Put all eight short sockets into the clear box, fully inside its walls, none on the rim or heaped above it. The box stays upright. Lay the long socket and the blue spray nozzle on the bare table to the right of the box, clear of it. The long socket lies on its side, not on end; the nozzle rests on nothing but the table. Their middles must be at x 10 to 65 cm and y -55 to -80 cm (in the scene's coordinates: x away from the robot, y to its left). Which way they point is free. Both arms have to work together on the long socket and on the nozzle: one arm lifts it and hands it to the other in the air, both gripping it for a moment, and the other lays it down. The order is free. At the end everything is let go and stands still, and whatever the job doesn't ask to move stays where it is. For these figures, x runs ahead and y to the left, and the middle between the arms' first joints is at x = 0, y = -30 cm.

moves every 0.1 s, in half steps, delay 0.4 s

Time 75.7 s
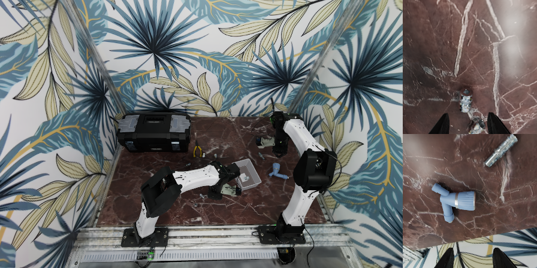C553 R603692361526596491531500595038 L517714315500600499483499401039

hold
hold
hold
hold
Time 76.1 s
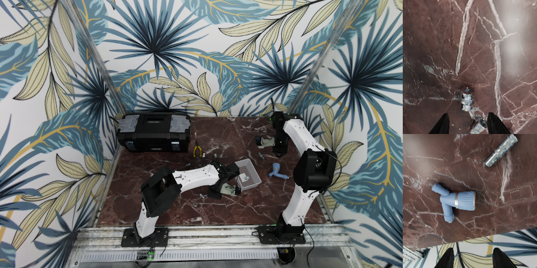C553 R603692361526596491531500595038 L516714315499600499482499402039

hold
hold
hold
hold
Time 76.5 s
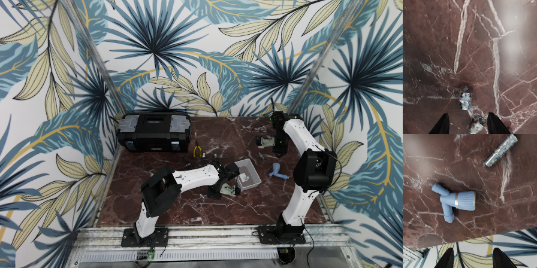C553 R603692361526596491531500595038 L516714315499600499482499402039

hold
L498508501500512500500
L497518503500526500500
L494526502500536500500
L494534502501542502500
L492542499500536503500
L494542500500528503500
L494542500498518501500
L496544498498512501500
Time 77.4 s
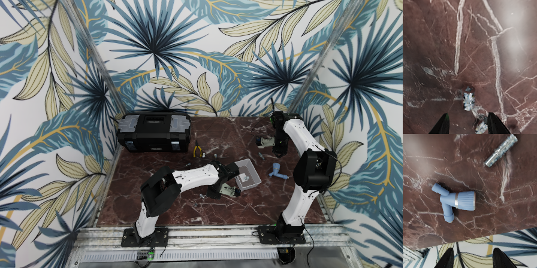C553 R603692361526596491531500595038 L516715316499600499470499405039

L495546497498506504500
L495546497498504504500
L493546495497502505500
L492548494495502507500
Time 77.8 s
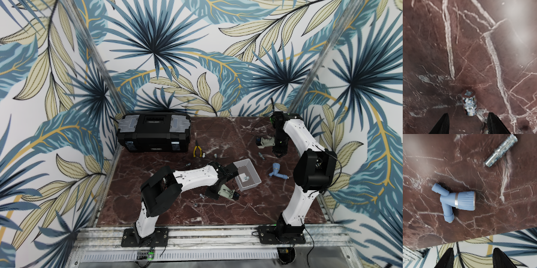C553 R603692361526596491531500595038 L515716316500600501460501408039

L492544494495502507500
L491538492495502507500
L491534492495502507500
L489534491495502507500
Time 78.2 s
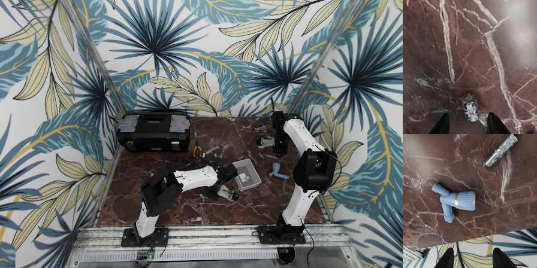C553 R603692361526596491531500595038 L516718316501600501459501409039

L489534491495502507493
L491530492497500505493
L496518495497500503486
L502504499500500500486
